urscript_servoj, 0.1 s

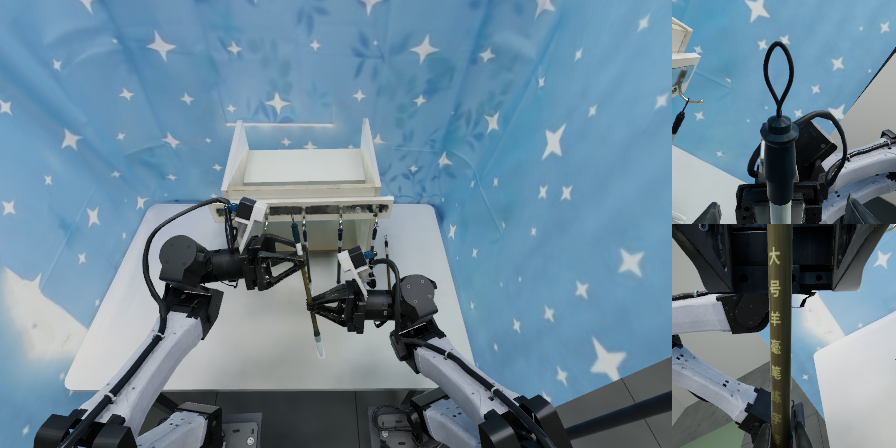R joints 18 58 20 51 -70 45, 175 -4 273, 2 100 8, 84 3 -54, 10. L joints -11 64 41 43 76 -52, 227 18 359, 5 -100 8, -85 1 53, 66. Camera -120 -27 849, 65 -4 -76, -5 -100 1
servoj([0.3214, 1.0149, 0.3475, 0.8941, -1.2141, 0.7926]) # right
rq_move(227) # right
servoj([-0.1906, 1.1213, 0.7230, 0.7479, 1.3273, -0.9054]) # left
rq_move(71) # left

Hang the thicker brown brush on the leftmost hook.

rq_move(255) # right
servoj([-0.1901, 1.1131, 0.7210, 0.7411, 1.3259, -0.9050]) # left
